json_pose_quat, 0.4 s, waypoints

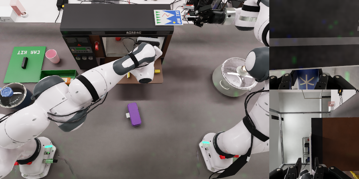R 649 -349 401, -1 100 0, 0 0 -100, 32. L 647 -125 276, 99 -11 -10, -11 -99 1, 45. Camera -57 0 1049, 39 -4 -92, -3 -100 3
{"right": {"position": [0.649, -0.349, 0.401], "rotation": [0.706, -0.709, -0.005, 0.003], "gripper": 0.032}, "left": {"position": [0.647, -0.125, 0.276], "rotation": [0.040, 0.739, -0.038, 0.671], "gripper": 0.045}}

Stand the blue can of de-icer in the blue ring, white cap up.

{"left": {"position": [0.663, -0.130, 0.268], "rotation": [0.038, 0.738, -0.043, 0.673], "gripper": 0.026}}
